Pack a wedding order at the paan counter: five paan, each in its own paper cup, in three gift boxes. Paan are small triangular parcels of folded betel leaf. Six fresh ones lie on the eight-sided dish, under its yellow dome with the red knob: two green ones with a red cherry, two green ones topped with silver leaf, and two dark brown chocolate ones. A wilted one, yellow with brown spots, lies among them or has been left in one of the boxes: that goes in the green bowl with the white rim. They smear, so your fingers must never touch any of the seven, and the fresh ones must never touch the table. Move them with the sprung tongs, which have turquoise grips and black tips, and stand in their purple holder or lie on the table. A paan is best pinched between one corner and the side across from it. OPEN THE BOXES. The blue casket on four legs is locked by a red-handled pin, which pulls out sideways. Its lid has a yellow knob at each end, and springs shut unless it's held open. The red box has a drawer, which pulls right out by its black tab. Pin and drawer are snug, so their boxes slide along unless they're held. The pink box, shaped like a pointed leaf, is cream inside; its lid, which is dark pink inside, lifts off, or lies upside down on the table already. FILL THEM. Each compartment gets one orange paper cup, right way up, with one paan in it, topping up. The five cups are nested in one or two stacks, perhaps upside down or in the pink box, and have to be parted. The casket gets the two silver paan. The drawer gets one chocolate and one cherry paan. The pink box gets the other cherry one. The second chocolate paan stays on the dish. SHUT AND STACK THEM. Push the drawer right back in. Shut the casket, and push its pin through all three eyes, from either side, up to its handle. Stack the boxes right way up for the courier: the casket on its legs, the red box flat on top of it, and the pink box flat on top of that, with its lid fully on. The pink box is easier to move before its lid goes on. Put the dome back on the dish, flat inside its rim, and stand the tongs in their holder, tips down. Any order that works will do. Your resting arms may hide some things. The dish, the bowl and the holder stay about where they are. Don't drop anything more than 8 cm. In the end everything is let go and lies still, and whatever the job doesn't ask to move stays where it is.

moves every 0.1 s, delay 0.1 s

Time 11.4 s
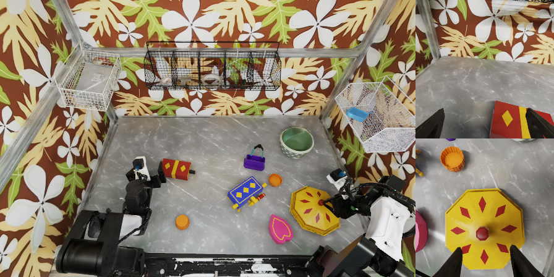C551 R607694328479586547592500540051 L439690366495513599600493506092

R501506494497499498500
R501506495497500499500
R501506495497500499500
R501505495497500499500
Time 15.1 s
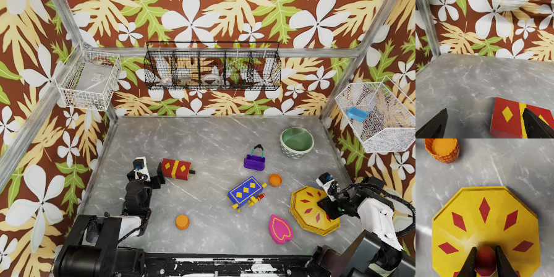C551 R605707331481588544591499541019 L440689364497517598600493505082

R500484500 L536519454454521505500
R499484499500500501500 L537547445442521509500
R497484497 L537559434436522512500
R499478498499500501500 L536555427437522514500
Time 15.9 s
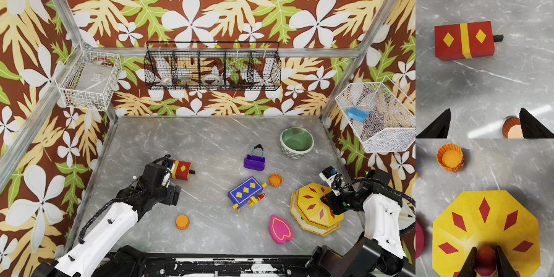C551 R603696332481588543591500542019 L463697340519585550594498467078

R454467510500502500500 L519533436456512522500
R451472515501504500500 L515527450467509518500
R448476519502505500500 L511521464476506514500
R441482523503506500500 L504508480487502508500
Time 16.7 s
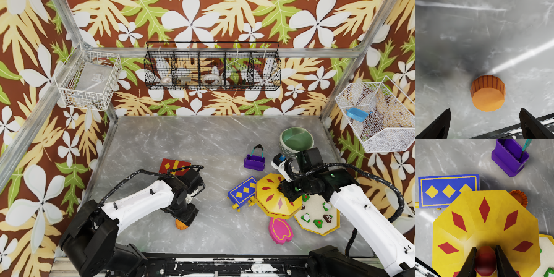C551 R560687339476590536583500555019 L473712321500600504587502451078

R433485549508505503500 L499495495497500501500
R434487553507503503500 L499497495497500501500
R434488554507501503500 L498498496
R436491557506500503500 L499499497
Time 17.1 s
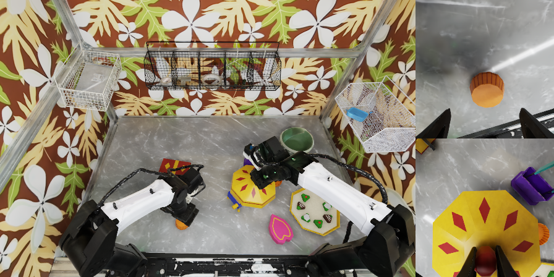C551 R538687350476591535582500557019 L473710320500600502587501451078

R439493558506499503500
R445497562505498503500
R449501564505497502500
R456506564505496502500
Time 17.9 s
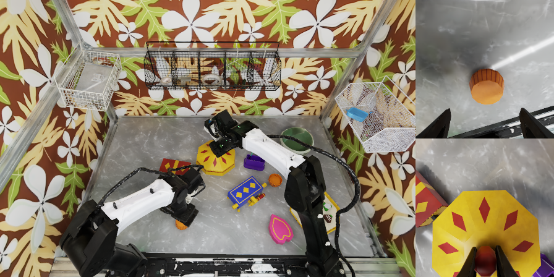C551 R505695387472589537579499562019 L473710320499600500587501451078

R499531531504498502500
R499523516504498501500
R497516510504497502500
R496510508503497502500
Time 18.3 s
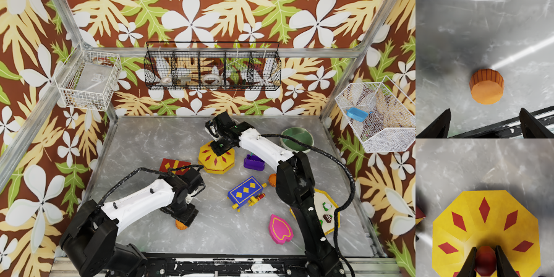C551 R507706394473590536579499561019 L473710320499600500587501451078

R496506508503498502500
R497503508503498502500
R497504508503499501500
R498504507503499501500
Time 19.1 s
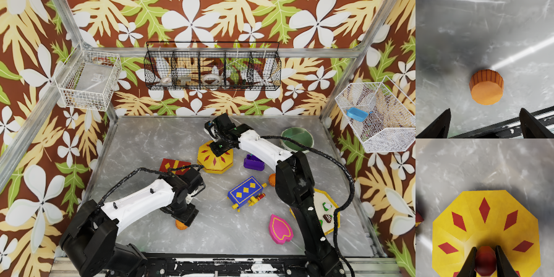C551 R506707395471588537578499563019 L473710320499600501587501451078

hold
hold
hold
hold
R500499500500500500530 L500502500500495500500
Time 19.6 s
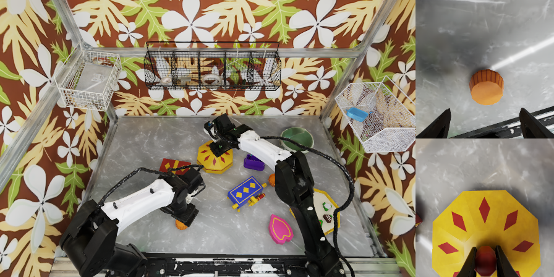C551 R505708395471588538578498563019 L473710320499600501587501451078

R501499500500500500530 L501503499500489500500
R501500499499500500518 L502505499501487499500
R501500498 L503507500501488499500
R503491495 L502518500501491499500
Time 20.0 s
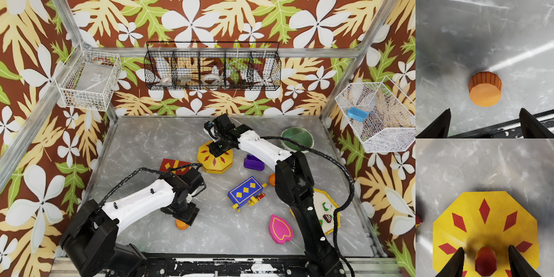C551 R505708396471588538578498563048 L474710320500600502591501458078

R506482492 L500530498500494500500
R508477489 L497534496499497501500
R509471488 L497530496
R509463489 L497524497500499501500
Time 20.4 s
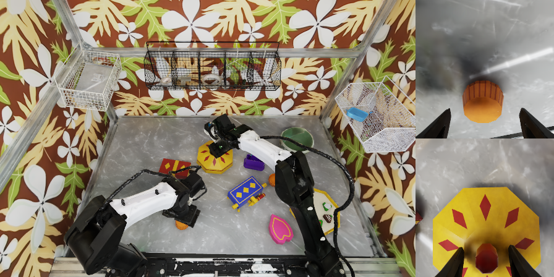C551 R506708394472589536577499563049 L474718320500600501593501464078

R510458490 L495523496499500501500
R508465491 L495518495
R507474494 L495512495
R505478496 L495506496
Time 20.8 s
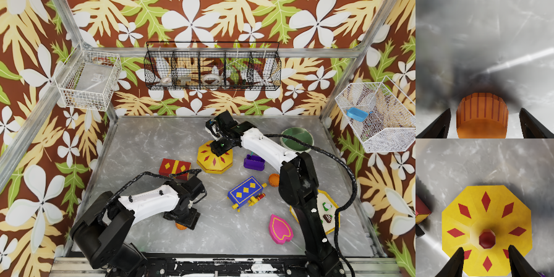C551 R507702392472589536577499563049 L474723320500600501593501464078

R504479498 L495505496
R504478499 L494505495
R503478499503500502500 L494503496
R503479500503500502500 L495503496499500501495
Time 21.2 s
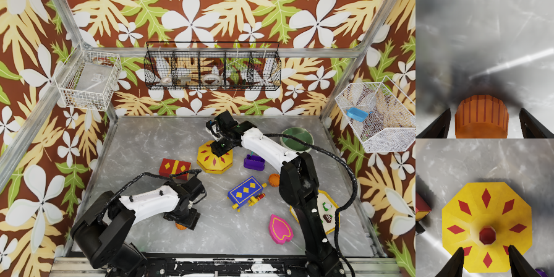C551 R508702391472589535577499563049 L474724320500600501593500464078

R501483501503500502500 L496503496499500501495
R501493500 L496503495499500501492
R500502500 L496503496499500502492
R500506499 L496503496499500502492
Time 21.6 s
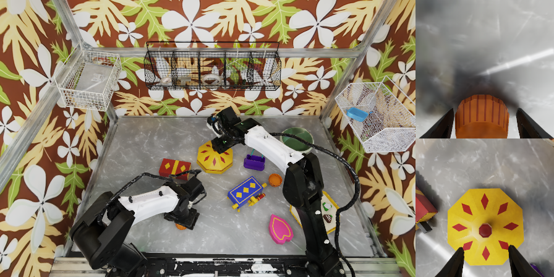C551 R508695392470587538577499563049 L474724319500600502593500464069

R500506500 L496502496498500502492
R500505500 L497502496498500501492
R500505500 L497502496498500501492
R500505500 L497502496498500501492
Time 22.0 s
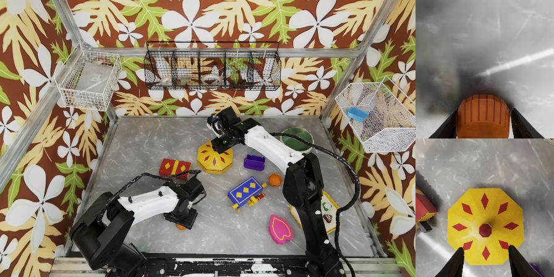C551 R508695392470588538577499563049 L474724319501600502593500464058

R500505500 L497502497498500502492
R500505500 L497502497499500502492
R500505500 L497502497499500502495
R500505500 L497502497498500501495
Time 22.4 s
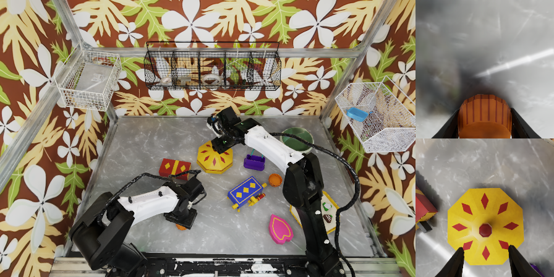C551 R508695392470588538577499563049 L474724319501600502593500464055

R500505500 L497502497498500501506
R500505500 L497502497
R500505500 L498502496
R500504500 L498502497
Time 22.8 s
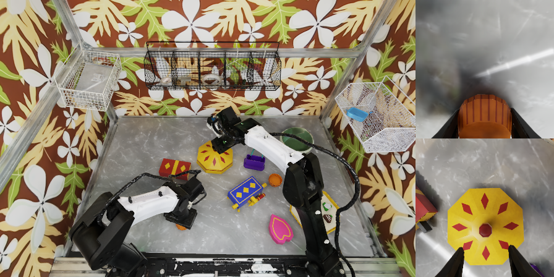C551 R508695392470588538577499563049 L474724319501600502593500464055

R500504500 L497502497
R500504500 L497502497
R500504500 L497502497
R500503500 L497502497
L497502497
L497502497
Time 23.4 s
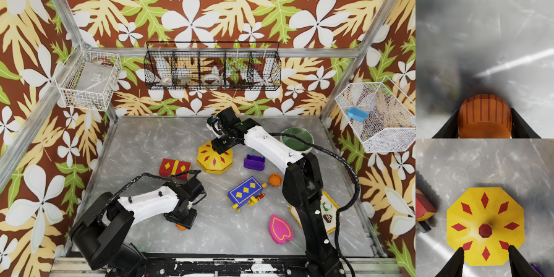C551 R508696392471588538577499563049 L474724319501600502593500464055

L497502497
R500488485497485502529 L499495498499500501500
R500475470495471504529 L500489500500500500500
R502462460495460507514 L499486499
R502448455498455511500 L498483499499500501500
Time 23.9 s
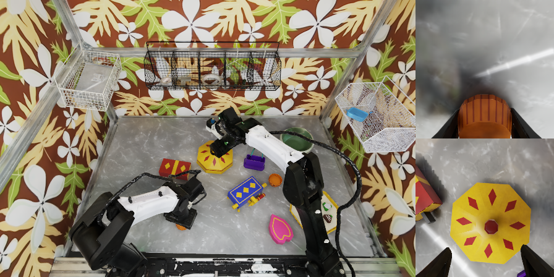C551 R509697388465589529568503574077 L474724319500600502593500464055

R500437452503452517500 L503477506504502498500
R499433449506451522500 L510471516511503494500
R497431448510451527500 L521467525520505485500
R496433448513451530500 L528466532527506479500
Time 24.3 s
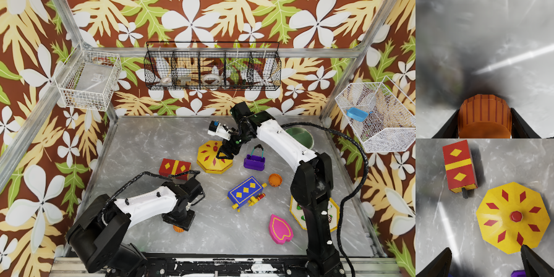C551 R510686378445583509530510595077 L472721317499600501593501463055

R497441447515454533500 L532466536533508475500
R498445445517456535500 L533466538537510473500
R499448444520460538500 L537462542541510471500
R499447446523463542500 L540456547544510470500
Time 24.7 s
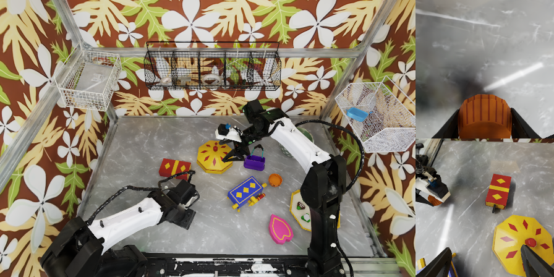C551 R510675367424564490486499599077 L477716322520595523590492456055

R500450447525468545500 L542450550546509469500
R501453450527473547500 L543445551548508469500
R498462458521480540500 L543439551550507468500
R494467466517486532500 L543432551552507467500
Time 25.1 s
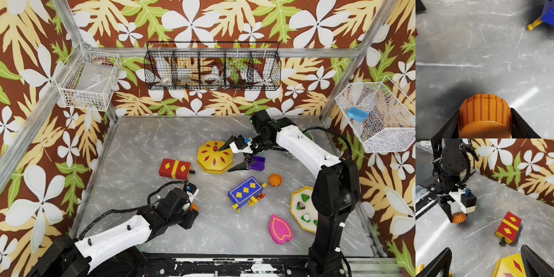C551 R511668352410536474463471588077 L484714329543577548583489445055

R488473474511491522500 L541422548553507466500
R484479478507495513500 L538412545553508465500
R486479483504496508500 L534392537552509460500
R491478488502498506500 L532376528551511456500
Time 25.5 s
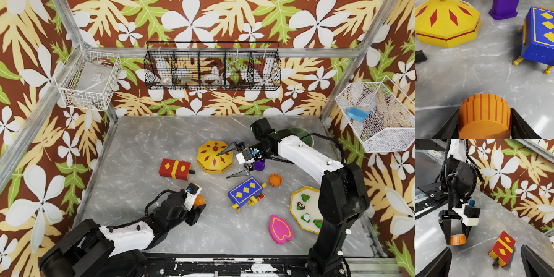C551 R508667346407522471464454581077 L491710337558550564577492437055

R497479493500499505500 L527371519537513450500
R500482492498499503500 L521373510522515447500
R501482491498499503500 L514393502503517448500
R501482490498498502500 L511413496490521452500
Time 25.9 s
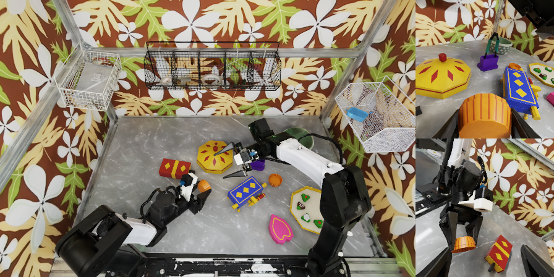C551 R506666346406520471465452580077 L496690343574512566567477430055

R501485491 L509427492481524457500
R501490493 L507435490475526460500
R499495497 L507436489472528464500
R499496498 L506439489469529467500
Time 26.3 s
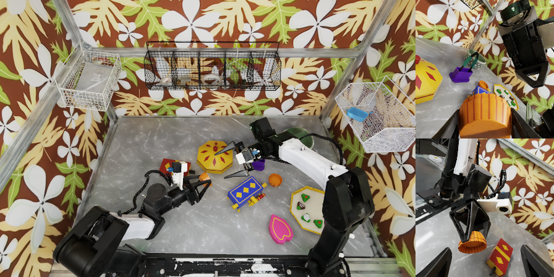C551 R507662344406518470465453581077 L497678344584499554540436435055

R499497500 L504444491477524473500
L503451492485518480500
L502460493495512486500
L501464495503507490500
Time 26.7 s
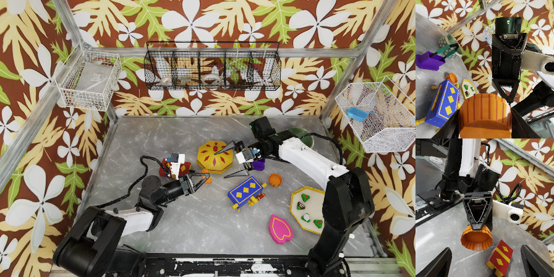C551 R507661344407518469464453581077 L498671343592493540512411456055

L500466498508504492500
L500466500511502494500
L500466501512501494500
L499467501513501495500
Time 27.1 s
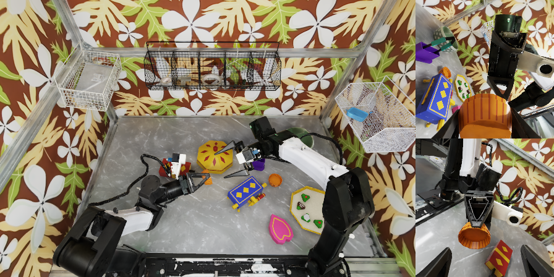C551 R507661344407518469464452580077 L499671342593492536508408461055

L499470500512500495500
L498478499510500496500
L499485498506500498500
L499492499504500499500
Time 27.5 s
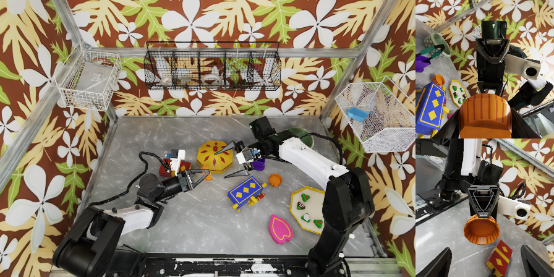C551 R507661344407518469464452580077 L499664342593486535504412453055

L500496500
hold
L500503501
L500503501
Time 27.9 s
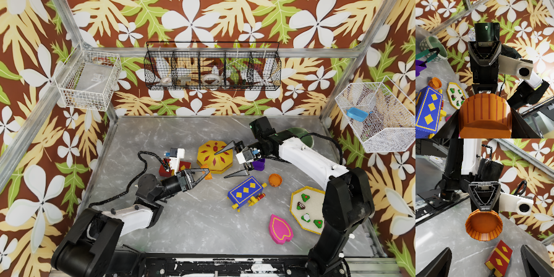C551 R507661344407518469464452580077 L498662342592483534503413450055

L500503501
L500503501
L500503501
L500503501
L500503501
L500503501
L500502501
R492501499 L500502501
R486501498500501501500 L500502500
R481503494500500501500 L500502500
R481506490500500501500
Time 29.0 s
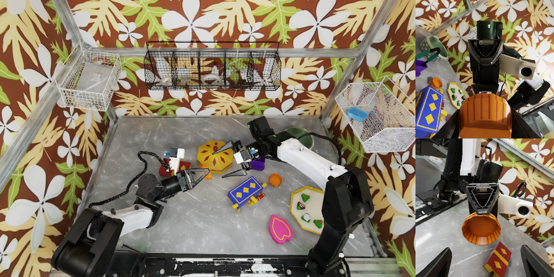C551 R504662344407517468464452580077 L498662342592484534503413450055

R488500494
R495496498502502501500
R500493501503503501500
R502494499502502500500
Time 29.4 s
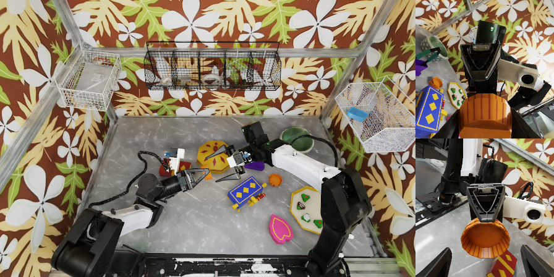C551 R500664342407516466463453580077 L498662342592484535503413451055

R503495499502502500500
R502495499503503500500
R497496498502503500500
R490498497
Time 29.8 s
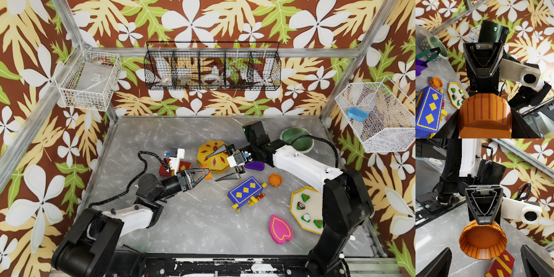C551 R500663342407516468464451580077 L498662342592484535503413451055

R485502495
R483505492500500499500
R488503495
R494501500
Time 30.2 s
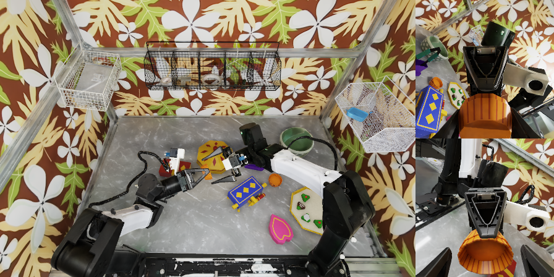C551 R496663339407516468464452580077 L498662342592484535503413451055

R498502502500501500495
R499502502500501500495
R499502502500501500492
R500503501500501499492
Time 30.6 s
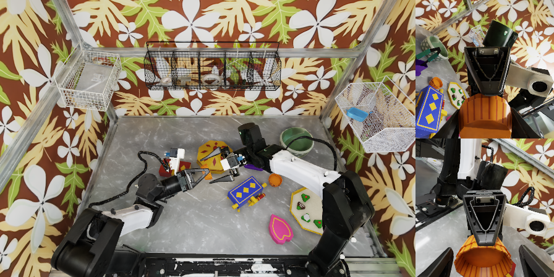C551 R495662339407516468464451580072 L498662342592484535503413451055

R500503501500501499492
R500503501500500499492
R500502500500500500492
R500502500500500500492
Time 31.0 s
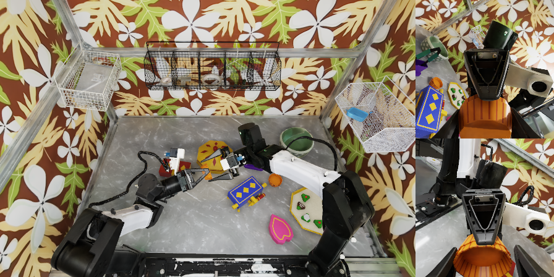C551 R495663340406516469465451580060 L498662342592484535503413451055

R500501500500500500492
R500500501501500500492
R500500501501500500492
R500500501501500500495
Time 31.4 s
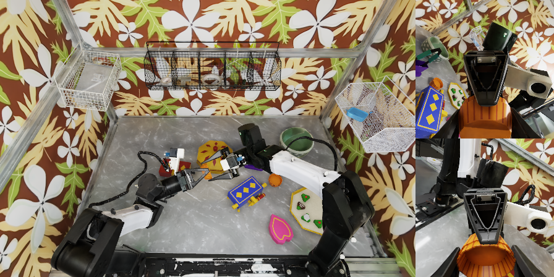C551 R495663340407516468465452580055 L498662342592484535504413451055

R500500501500500500506 L501500499500501500524
L501501499499501500524
L501500499500501500514
L501499499
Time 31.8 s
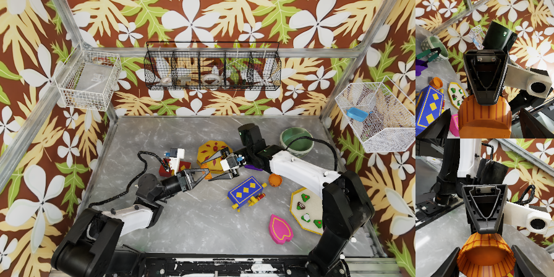C551 R495663340406516469465451580055 L498662342592484535503413451078

L496499496500501499500
L491499493501502499500
L476501487
L462499483503502499500
